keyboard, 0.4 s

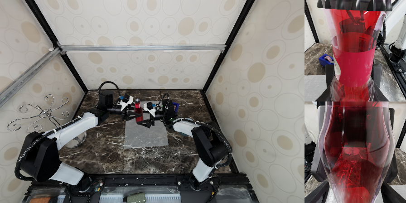R -72 587 370, -100 9 -2, -2 2 100, 81. L -72 534 372, 98 19 3, 3 -3 -100, 49. Camera 797, 1 77 64, 100 -1 0

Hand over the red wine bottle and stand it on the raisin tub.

R> x1 L> x42
